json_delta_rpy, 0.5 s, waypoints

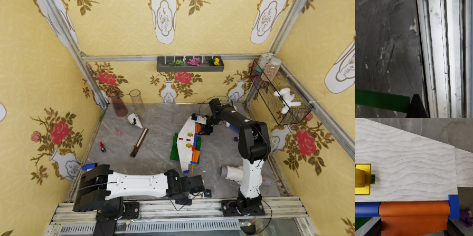R 422 -139 97, 12 50 -86, 98 -21 1, 70. L 53 -34 90, 10 -27 -96, -98 13 -13, 0. Camera -109 17 849, 64 -1 -77, -2 -100 0

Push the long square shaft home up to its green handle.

{"right": {"position": {"x": 0.1, "y": 0.1, "z": 0.5}, "rotation": {"roll": 0.1, "pitch": 0.0, "yaw": 0.0}, "grip": 0.71}, "left": {"position": {"x": 6.1, "y": -9.1, "z": 8.4}, "rotation": {"roll": -1.4, "pitch": -1.7, "yaw": -1.0}}}
